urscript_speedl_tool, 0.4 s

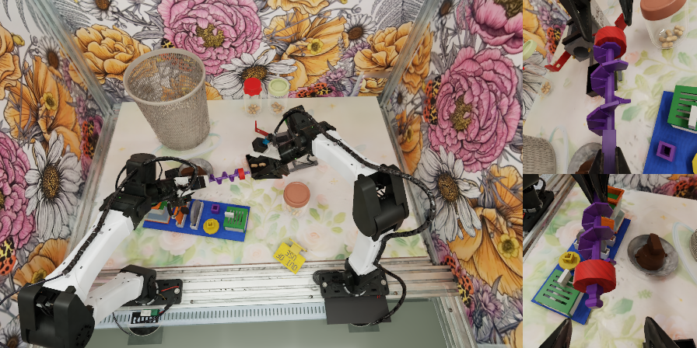R -13 749 463, -84 53 -16, -21 -4 98, 58. L -171 745 411, 71 51 49, 21 51 -84, 10. Camera 937, 0 86 51, 100 0 0

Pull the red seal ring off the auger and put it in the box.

speedl(in_tool([0.001, 0.001, 0.000, 0.00, -0.01, -0.01]), a=5) # right
rq_move(100) # right
speedl(in_tool([0.001, -0.001, 0.000, 0.01, 0.01, 0.01]), a=5) # left
rq_move(255) # left
